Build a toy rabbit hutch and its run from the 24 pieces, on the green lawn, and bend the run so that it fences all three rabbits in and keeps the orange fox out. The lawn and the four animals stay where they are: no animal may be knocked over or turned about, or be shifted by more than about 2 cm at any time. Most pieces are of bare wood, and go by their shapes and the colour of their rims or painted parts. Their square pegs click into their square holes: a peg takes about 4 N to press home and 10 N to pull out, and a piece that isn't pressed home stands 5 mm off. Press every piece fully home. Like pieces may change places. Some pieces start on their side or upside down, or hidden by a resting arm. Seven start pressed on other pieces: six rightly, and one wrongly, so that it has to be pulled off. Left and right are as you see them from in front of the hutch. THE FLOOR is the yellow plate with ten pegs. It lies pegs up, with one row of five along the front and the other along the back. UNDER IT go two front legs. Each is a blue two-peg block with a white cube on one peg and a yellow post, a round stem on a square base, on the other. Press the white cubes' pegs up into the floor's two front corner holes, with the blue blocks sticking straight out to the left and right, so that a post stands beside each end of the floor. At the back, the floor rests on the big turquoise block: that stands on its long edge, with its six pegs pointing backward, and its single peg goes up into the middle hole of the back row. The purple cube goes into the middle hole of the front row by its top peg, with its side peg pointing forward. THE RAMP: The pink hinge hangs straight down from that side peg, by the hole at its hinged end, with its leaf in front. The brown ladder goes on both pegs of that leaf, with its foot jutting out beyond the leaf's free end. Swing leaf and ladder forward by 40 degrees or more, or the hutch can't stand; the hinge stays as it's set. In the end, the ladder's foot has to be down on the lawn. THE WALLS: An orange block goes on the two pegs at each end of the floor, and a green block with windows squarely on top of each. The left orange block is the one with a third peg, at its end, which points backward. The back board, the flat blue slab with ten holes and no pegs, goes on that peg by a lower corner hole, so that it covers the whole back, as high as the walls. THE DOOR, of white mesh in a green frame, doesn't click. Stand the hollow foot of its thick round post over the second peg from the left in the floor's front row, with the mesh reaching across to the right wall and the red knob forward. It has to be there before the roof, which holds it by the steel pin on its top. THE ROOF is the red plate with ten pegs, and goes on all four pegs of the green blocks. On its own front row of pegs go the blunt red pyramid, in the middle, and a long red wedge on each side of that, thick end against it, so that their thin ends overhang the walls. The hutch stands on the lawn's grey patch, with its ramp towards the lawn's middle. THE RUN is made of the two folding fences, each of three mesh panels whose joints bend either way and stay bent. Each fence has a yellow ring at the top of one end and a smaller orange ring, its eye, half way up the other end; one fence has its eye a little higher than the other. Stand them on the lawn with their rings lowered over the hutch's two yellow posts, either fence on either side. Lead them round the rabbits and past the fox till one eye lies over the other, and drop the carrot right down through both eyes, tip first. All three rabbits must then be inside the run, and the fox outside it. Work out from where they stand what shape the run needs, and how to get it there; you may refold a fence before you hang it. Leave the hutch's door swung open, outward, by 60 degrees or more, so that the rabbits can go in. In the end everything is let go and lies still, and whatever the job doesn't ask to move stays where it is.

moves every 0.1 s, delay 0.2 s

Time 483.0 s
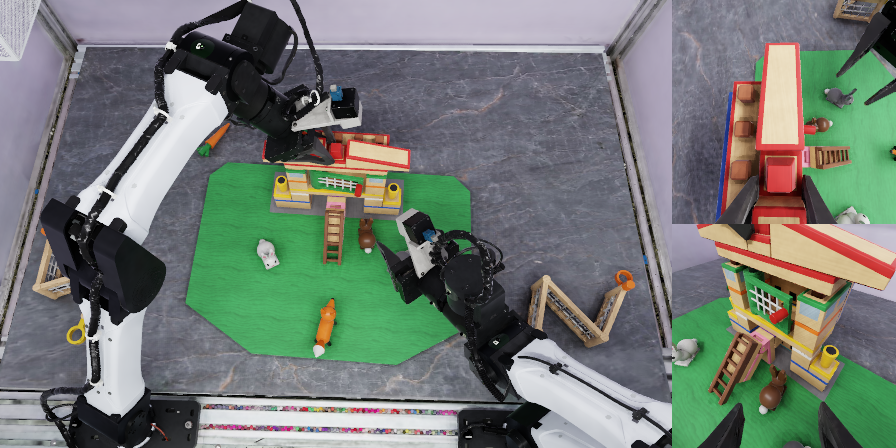C567 R520687322447536577582500557052 L497669347563578495492501400031

L500502500
hold
hold
L500501500499500500506
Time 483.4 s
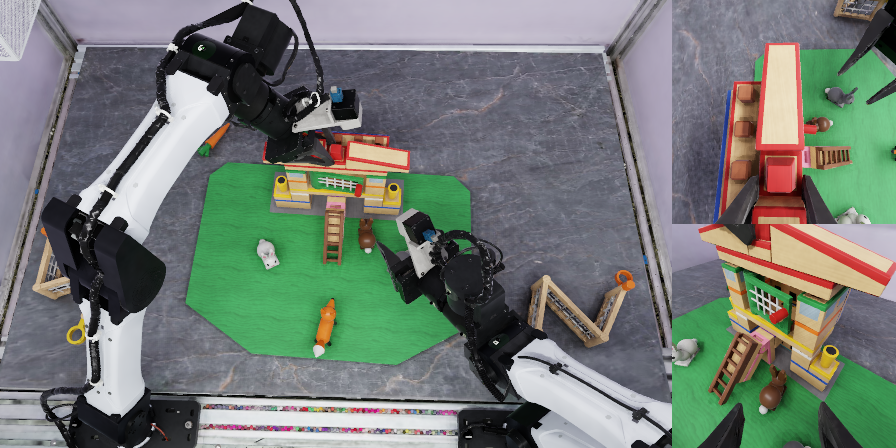C567 R520687322447536577582500557052 L497670347562578495492500400031

hold
hold
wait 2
L500501500499500500522
L500501500499500500522
